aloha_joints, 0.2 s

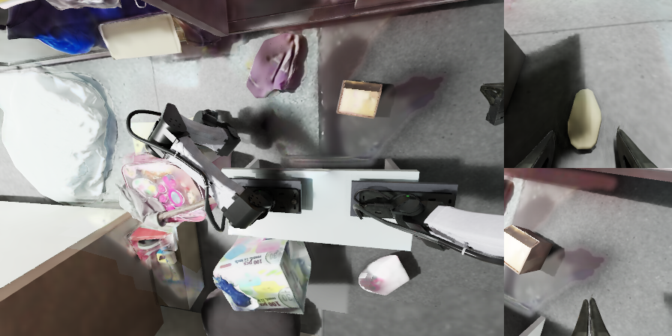R joints -49 121 51 -22 -29 -64, 255 -344 222, 37 33 -87, 30 -93 -23, 0. L joints 47 181 57 82 -27 -23, 192 489 27, 12 79 -60, 99 -15 -1, 57. Camera 280 -3 958, -27 29 -92, -7 -96 -28
[0.815, 3.165, 0.991, 1.424, -0.474, -0.395, 0.62, -0.859, 2.109, 0.898, -0.382, -0.509, -1.119, 0.00]

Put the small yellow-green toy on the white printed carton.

[0.827, 3.195, 1.044, 1.427, -0.480, -0.385, 0.63, -0.859, 2.109, 0.898, -0.382, -0.509, -1.119, 0.00]
